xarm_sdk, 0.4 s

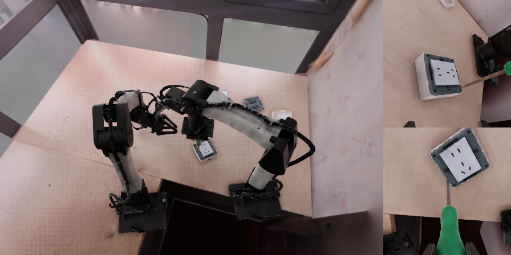R 171 -18 207, -2 -2 -100, -23 -97 2, 25. L 264 72 127, -28 -89 -36, -75 -3 66, 50. Camera -142 23 865, 48 -3 -88, -10 -99 -2
right.set_servo_cartesian([171.2, -17.6, 207.2, 178.7, 0.7, -13.5])
right.set_gripper_position(230)
left.set_servo_cartesian([264.1, 72.2, 127.5, 118.4, -41.4, -37.0])
left.set_gripper_position(449)

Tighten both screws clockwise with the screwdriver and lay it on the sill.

right.set_servo_cartesian([174.6, -13.7, 207.2, 180.2, 0.0, -13.6])
right.set_gripper_position(0)
left.set_servo_cartesian([264.0, 72.2, 127.6, 118.5, -41.5, -37.1])
left.set_gripper_position(448)
